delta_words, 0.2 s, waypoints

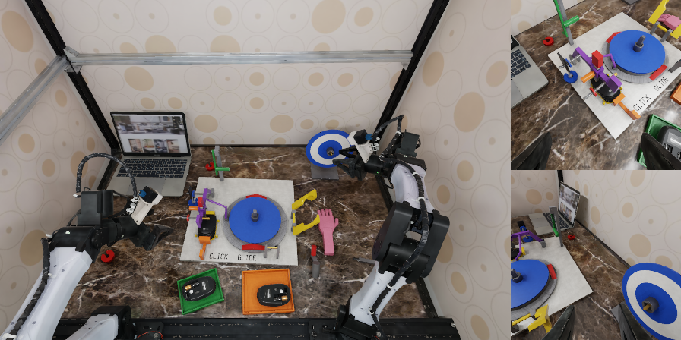R 271 632 588, -75 34 57, 57 -9 81, 43. L -277 689 390, 51 67 54, 73 0 -68, 90. Camera 879, 0 76 65, 100 0 0

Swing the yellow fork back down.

R left 12 down 38 near 47 tipnear 1 ccw 16 tipright 16 close 1 L right 0 close 1
